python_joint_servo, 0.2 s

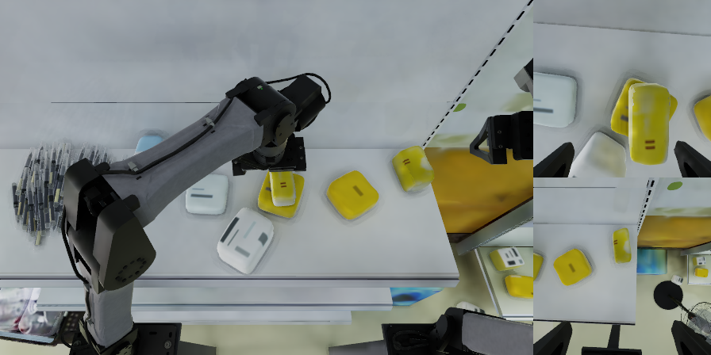R joints -13 78 98 -85 -6 -12, 275 -350 297, 43 3 -90, 2 -100 -2, 92. L joints -45 116 110 -73 -12 -49, 331 30 151, 27 2 -96, 8 -100 0, 92. Camera -17 31 715, 49 0 -87, 0 -100 0
right.servo_j([-0.226, 1.355, 1.716, -1.490, -0.113, -0.212])
right.gripper.move(0.092)
left.servo_j([-0.792, 2.023, 1.922, -1.274, -0.201, -0.854])
left.gripper.move(0.092)

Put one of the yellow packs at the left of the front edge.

left.servo_j([-0.817, 2.093, 2.015, -1.329, -0.204, -0.895])
